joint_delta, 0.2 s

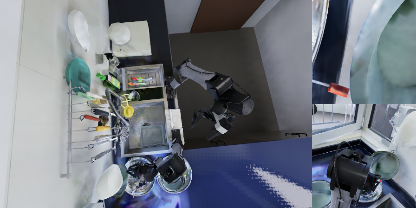R joints 123 96 135 -71 72 20, -36 124 517, 66 73 -19, 75 -62 22, 92. L joints 35 105 24 69 36 -97, 373 377 114, 98 -3 -18, 19 23 96, 38. Camera 154 74 1065, -1 -16 -99, -100 9 0

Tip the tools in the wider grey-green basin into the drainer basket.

R500500500500500500499 L543359459374505505516
